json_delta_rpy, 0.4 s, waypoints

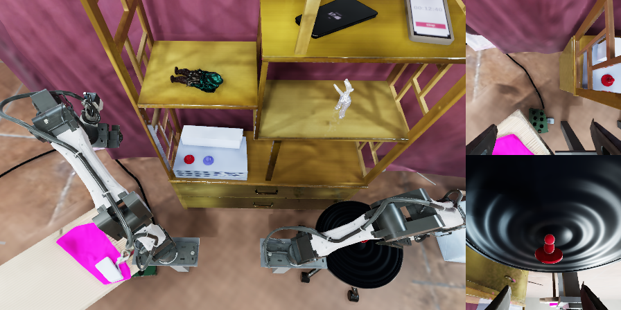R 78 -519 15, 4 43 -90, -100 7 -1, 66. L 275 381 311, 49 -1 -87, -1 -100 0, 92. Camera -163 -16 983, 49 1 -87, 2 -100 -1

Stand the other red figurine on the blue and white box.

{"right": {"position": {"x": -1.8, "y": 24.6, "z": -50.8}, "rotation": {"roll": 0.4, "pitch": 0.4, "yaw": -1.5}, "grip": 0.72}, "left": {"position": {"x": 0.0, "y": 0.0, "z": 0.1}, "rotation": {"roll": 0.1, "pitch": -0.1, "yaw": 0.0}}}
